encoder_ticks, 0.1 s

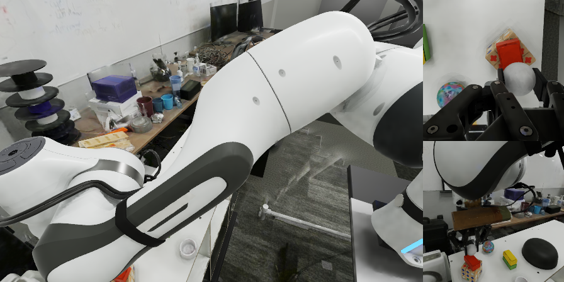R joints 32 58 1 -63 -2 120 34, 648 415 122, -1 0 -100, 0 100 0, 37. Camera 356 477 633, 33 -70 -63, -90 -43 0
2410,2711,2063,1337,2020,3417,2429,37

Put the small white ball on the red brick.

2409,2710,2062,1335,2019,3419,2428,22
